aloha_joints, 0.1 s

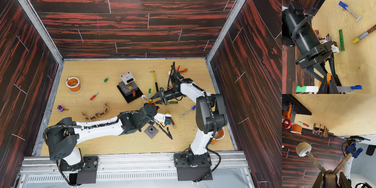R joints 11 106 70 -49 -65 82, 305 -94 137, -13 90 -42, -95 -24 -21, 26. L joints -68 96 65 -2 -22 57, 242 -115 181, 63 -57 -52, -58 9 -81, 5. Camera -108 -8 936, 50 -3 -86, -3 -100 1
[-1.180, 1.683, 1.131, -0.036, -0.380, 1.002, 0.06, 0.187, 1.851, 1.216, -0.847, -1.142, 1.424, 0.27]

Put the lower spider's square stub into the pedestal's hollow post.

[-1.180, 1.683, 1.131, -0.036, -0.380, 1.002, 0.00, 0.185, 1.852, 1.226, -0.849, -1.093, 1.394, 0.28]
